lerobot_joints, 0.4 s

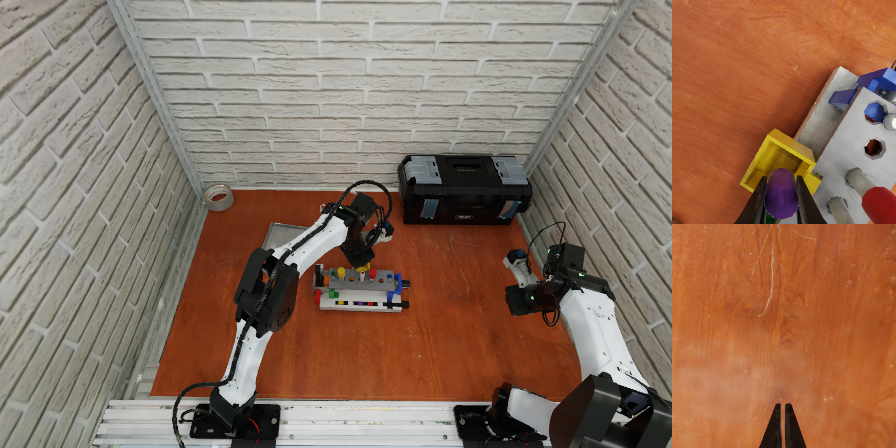R joints -21 68 53 -56 -11 -28, 248 -363 133, 36 7 -93, 17 -99 -1, 3. L joints -35 124 108 -56 9 26, 390 1 96, 15 -29 -95, -89 -46 0, 20. Camera -118 80 895, 62 0 -78, 0 -100 1
{"right_j1.pos": -20.6, "right_j2.pos": 67.6, "right_j3.pos": 53.1, "right_j4.pos": -55.7, "right_j5.pos": -11.4, "right_j6.pos": -28.3, "right_grip.pos": 3, "left_j1.pos": -34.7, "left_j2.pos": 124.2, "left_j3.pos": 108.3, "left_j4.pos": -56.4, "left_j5.pos": 8.8, "left_j6.pos": 26.3, "left_grip.pos": 21}

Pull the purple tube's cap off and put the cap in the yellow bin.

{"right_j1.pos": -20.6, "right_j2.pos": 67.6, "right_j3.pos": 53.1, "right_j4.pos": -55.7, "right_j5.pos": -11.4, "right_j6.pos": -28.3, "right_grip.pos": 3, "left_j1.pos": -34.5, "left_j2.pos": 124.4, "left_j3.pos": 105.4, "left_j4.pos": -52.9, "left_j5.pos": 8.8, "left_j6.pos": 26.4, "left_grip.pos": 0}
